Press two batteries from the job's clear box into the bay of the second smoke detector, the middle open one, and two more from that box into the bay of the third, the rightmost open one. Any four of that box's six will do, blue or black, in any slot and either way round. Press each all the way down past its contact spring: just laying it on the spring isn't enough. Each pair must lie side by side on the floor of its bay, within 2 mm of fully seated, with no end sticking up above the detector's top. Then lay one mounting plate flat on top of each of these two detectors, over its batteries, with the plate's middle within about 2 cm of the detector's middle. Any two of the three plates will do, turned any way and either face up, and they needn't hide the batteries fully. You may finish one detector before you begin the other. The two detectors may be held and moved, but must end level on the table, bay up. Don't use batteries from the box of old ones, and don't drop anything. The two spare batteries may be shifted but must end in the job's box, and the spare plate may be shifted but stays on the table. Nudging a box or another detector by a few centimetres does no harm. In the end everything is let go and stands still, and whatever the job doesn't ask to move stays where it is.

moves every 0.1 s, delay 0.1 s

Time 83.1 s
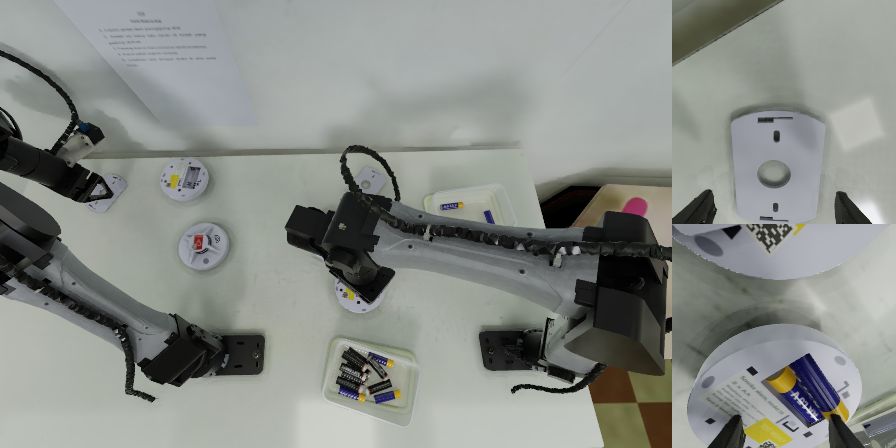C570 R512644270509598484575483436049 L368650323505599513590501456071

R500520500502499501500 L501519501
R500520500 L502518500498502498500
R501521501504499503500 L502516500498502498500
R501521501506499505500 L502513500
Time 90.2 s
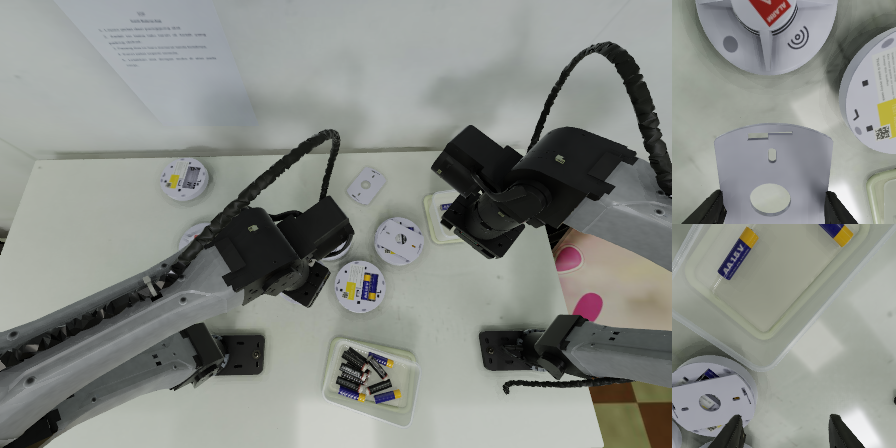C570 R557626290509599507575498434049 L486635272505600506586499449059

R518496508505497498500 L533490499506491498500
R521496509506497498500 L539490497506493498500
R518496507506497498500 L532491499505493497500
R514496506506497498500 L527491502505492497500
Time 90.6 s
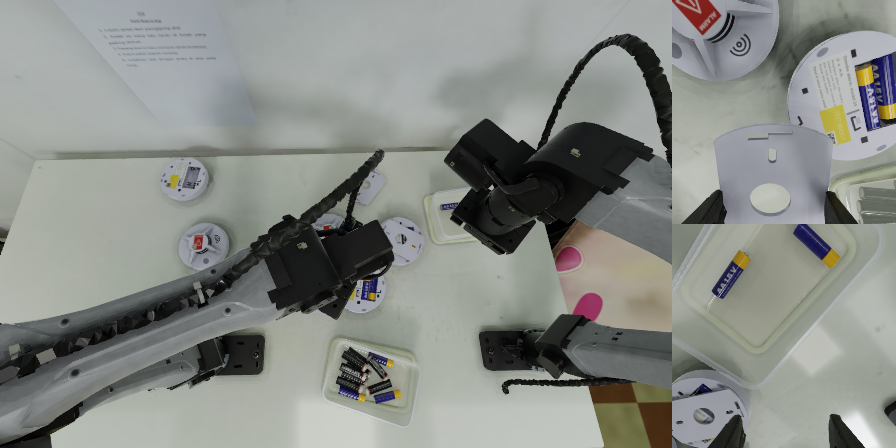C570 R561626292510599508575498434049 L496635268504600507587500450059

R512496507505497498500 L523490503505492497500
R512497507505498498500 L524490502505494497500
R512497507505498498500 L521491502505495497500
R511497505505498498500 L517492504505495498500
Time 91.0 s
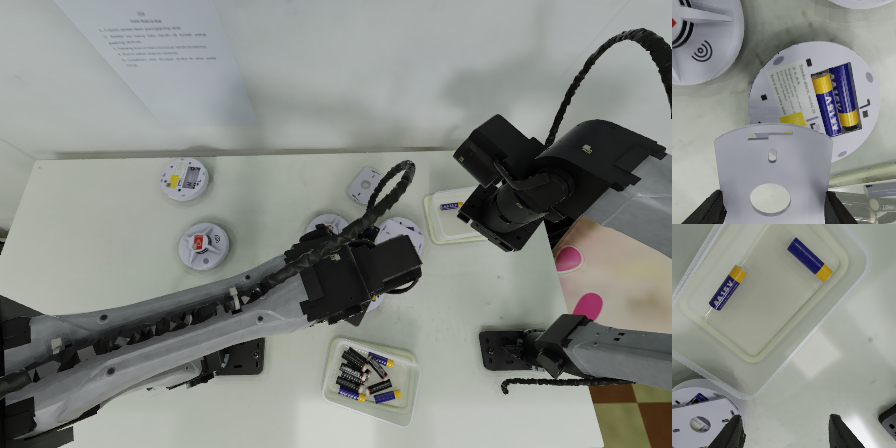C570 R564625293511599509575498434049 L502634265504600507588500453059

R510497505505498498500 L515491506505495498500
R509497504505498499500 L514491506505495498500
R509497504505498499500 L513491506505495498500
R508496504505498499500 L513491505505496498500
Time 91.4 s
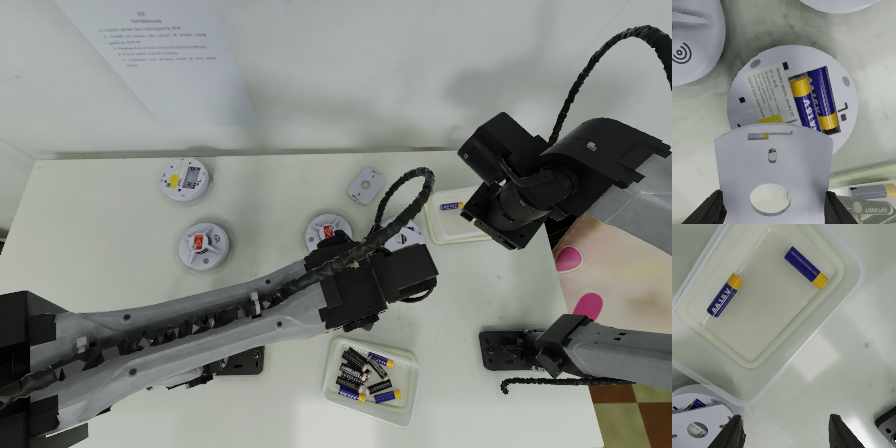C570 R565625294512599509576497435049 L506634264504600508589500454059

R508496505505498499500 L512492506504496498500
R507497505505498499500 L509492507504496498500
R506497504505498499500 L507492508504496498500
R505497504505498499500 L505492508504497498500
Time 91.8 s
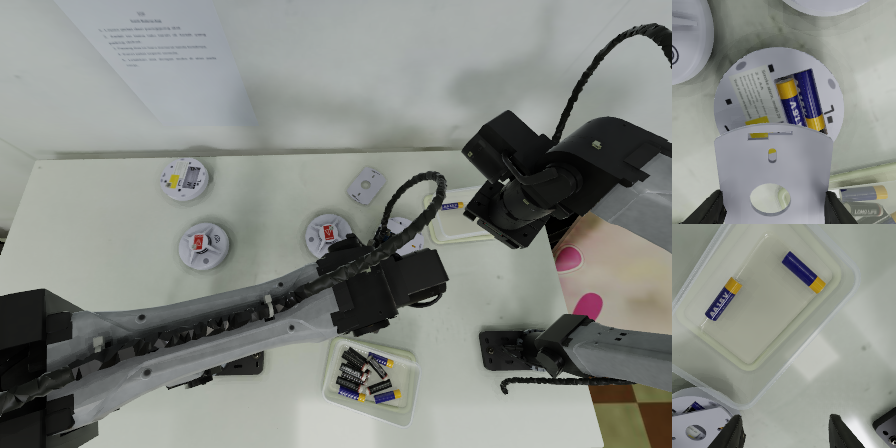C570 R566625294512599509576497435049 L508635263504600508589500454059

R505497503505498499500 L505491508504497498500
R505497503505498499500 L505491508504497498500
R504497503505499499500 L505491508504497498500
R502498504503499500500 L503493507504497498500
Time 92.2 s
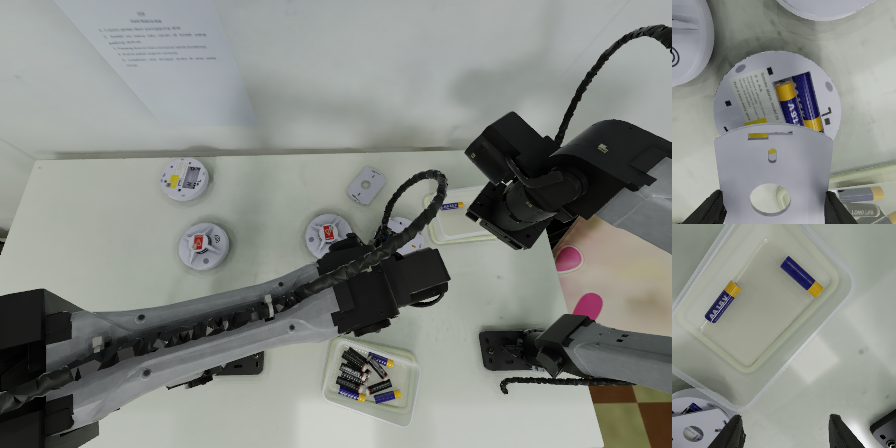C570 R567625294512599512576498436049 L509634264505599509589499455059

R500500503 L500497504503498500500
R499501502 L499498503
hold
hold
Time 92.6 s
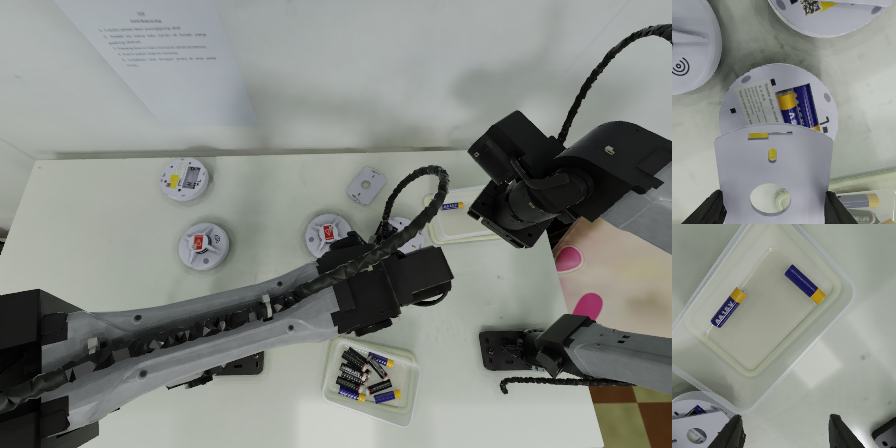C570 R567624295512598514577500436049 L510633265506599512590500457059

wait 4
L503510506
L506517511
L508523515
L506525515
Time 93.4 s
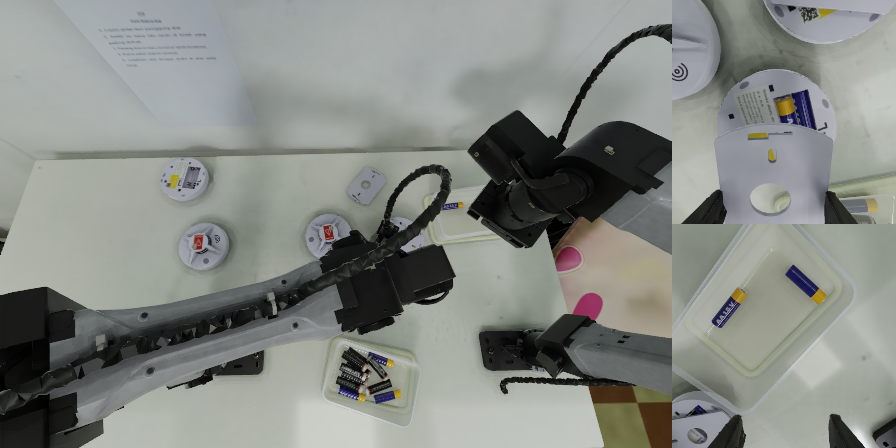C570 R567624295512598514577500436049 L511634267506599512590500457059

L503522511
L502519506
L501518503
L499518502
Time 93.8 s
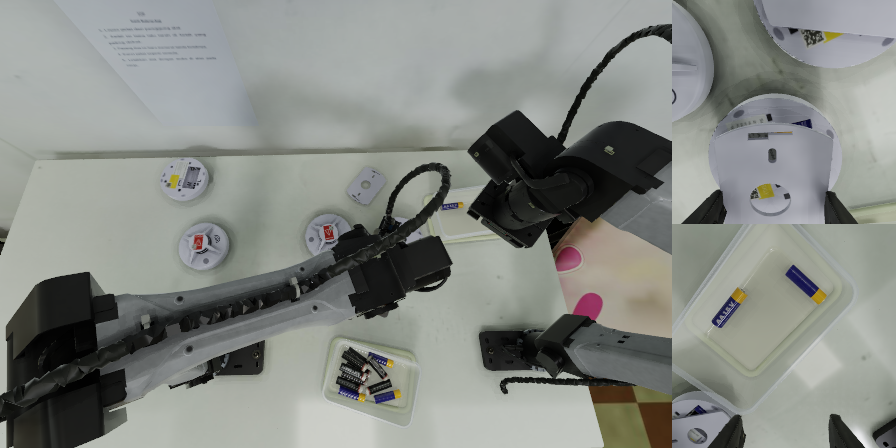C570 R567624295512598514577500436049 L512638270506599513591500458059

L498518502
L498515501
L498514501
L498515501
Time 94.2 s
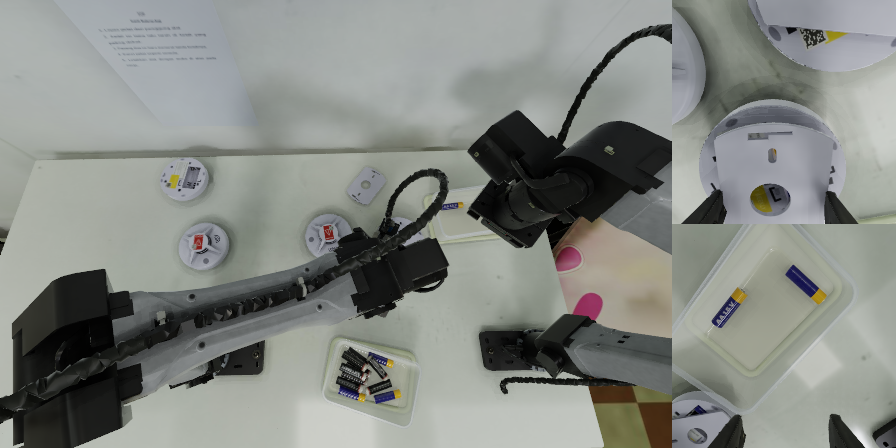C570 R567624295512598514577500436049 L513642270506599513590500457059

L497516501
L497514501
L496511500
L497509501
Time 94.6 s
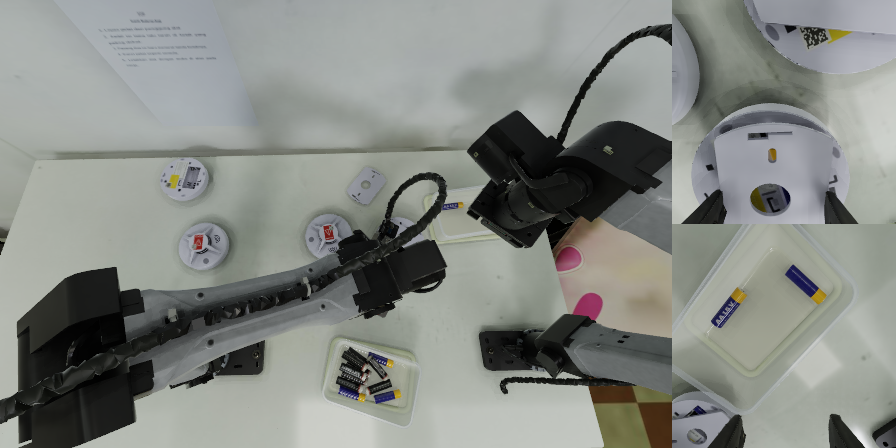C570 R567624295512598514577499436049 L513643270506599513590500457059

L496509500
L496508500
L495508500
L496507500
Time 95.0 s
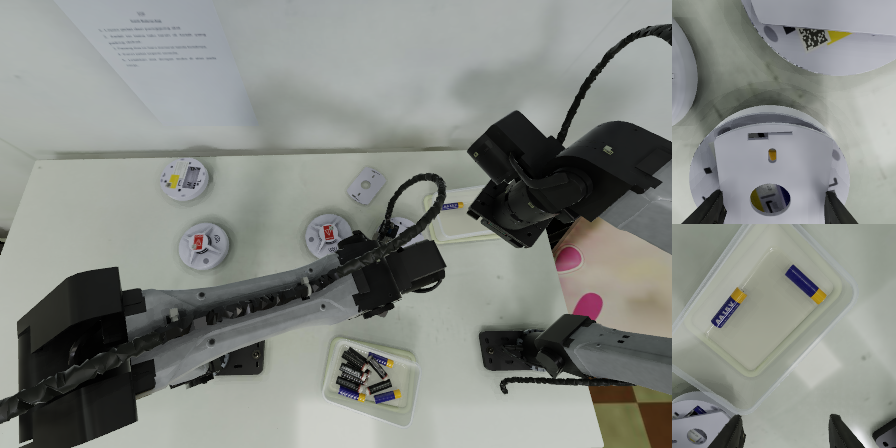C570 R567624295512598514577499436049 L513644270506599513590500457059

L498505500
L500502499
hold
hold
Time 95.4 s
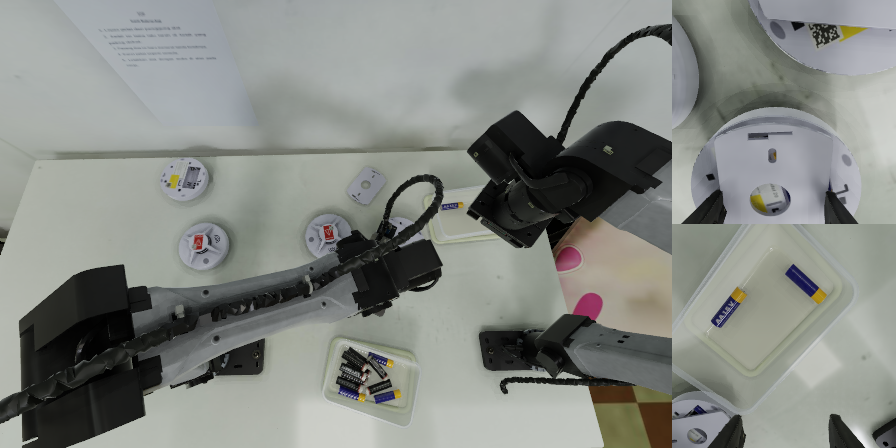C570 R567624295512598514577499436049 L512645270506599513590501456059

hold
L500501499499499500514
L500501499499499500513
L500500499499499500508
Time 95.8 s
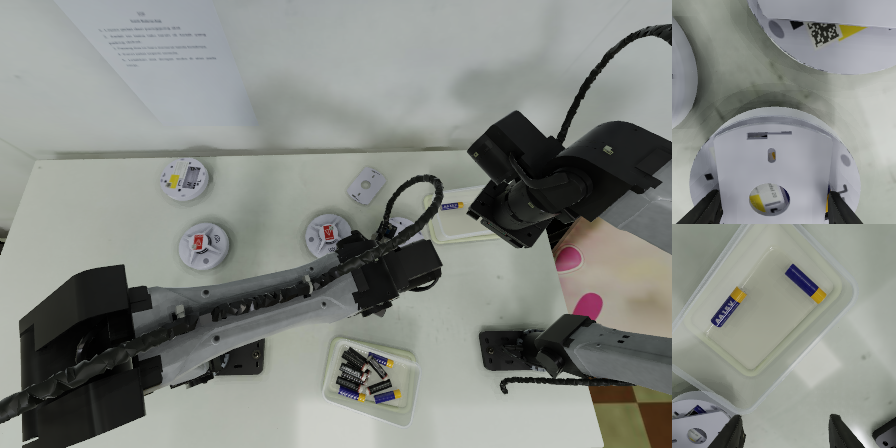C570 R567625295512598514577499436049 L512645270505599513590501456067

hold
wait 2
L501483500
L501466500
L495456496
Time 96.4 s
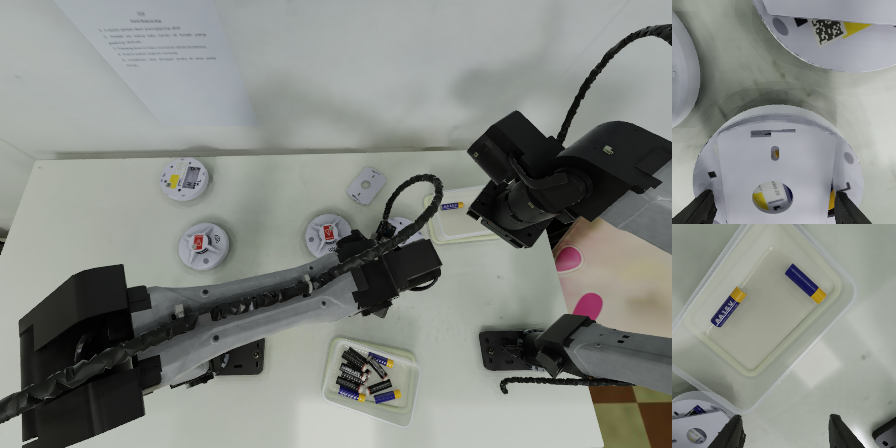C570 R567625295512598514577499436049 L512645270505599512590501456071

L487453494501500499500
L476456490
L473456489
L481466492
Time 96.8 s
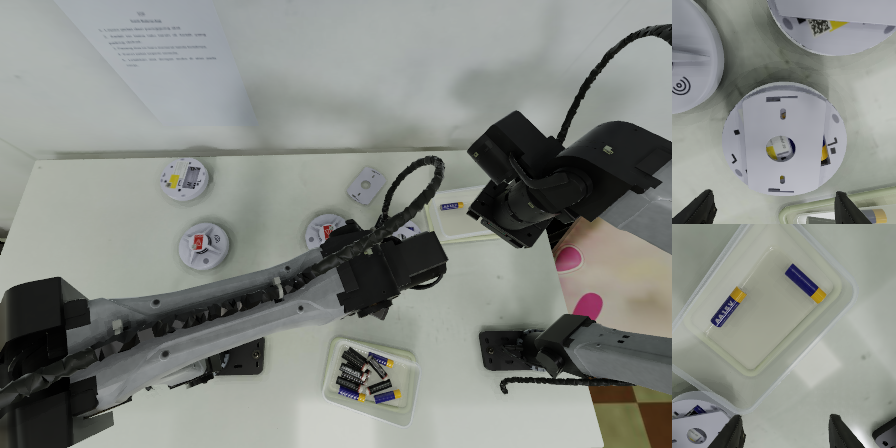C570 R567625295512598514577499436049 L509634269505599511590500456071

L488477496
L493486498
L497489499
L499489500
